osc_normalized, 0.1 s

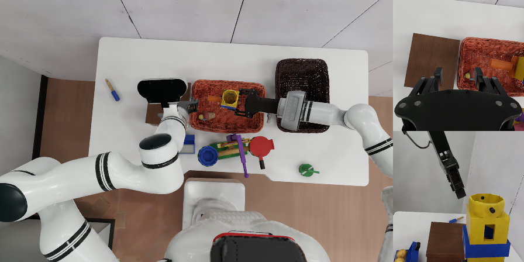R 430 4 259, 18 88 -43, 98 -13 14, 44. L 410 163 320, 47 -2 -88, 7 -100 6, 45. Camera 275 115 955, 8 1 -100, 5 -100 -1

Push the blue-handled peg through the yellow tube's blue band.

[0.000, 0.000, 0.000, 0.000, 0.000, 0.000, 1.00, 0.013, 0.073, -0.057, -0.004, 0.006, 0.031, -0.56]
